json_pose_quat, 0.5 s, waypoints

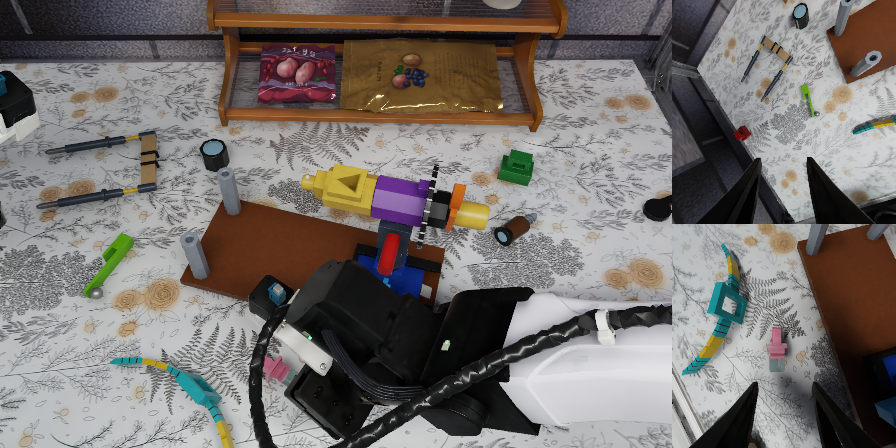R 174 16 54, 30 44 -84, 83 -55 1, 57. L 279 327 201, 47 3 -88, -58 -74 -34, 49. Camera -30 4 590, 59 -2 -81, -2 -100 1
{"right": {"position": [0.174, 0.016, 0.054], "rotation": [0.127, -0.845, -0.457, -0.248], "gripper": 0.057}, "left": {"position": [0.279, 0.327, 0.201], "rotation": [0.101, -0.907, 0.345, -0.220], "gripper": 0.049}}

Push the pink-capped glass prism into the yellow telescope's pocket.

{"right": {"position": [0.175, 0.029, 0.057], "rotation": [0.146, -0.836, -0.457, -0.267]}, "left": {"rotation": [0.101, -0.906, 0.346, -0.221]}}
